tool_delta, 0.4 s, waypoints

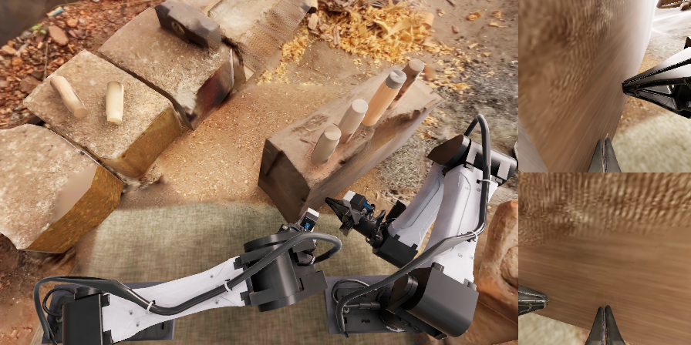R 207 742 205, -74 23 63, 64 -2 77, 0. L 141 751 164, 47 32 82, 87 1 -50, 0. Camera 784, 1 93 37, 100 -1 0

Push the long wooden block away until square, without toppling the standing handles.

R504500506503502498500 L507484501508503498500
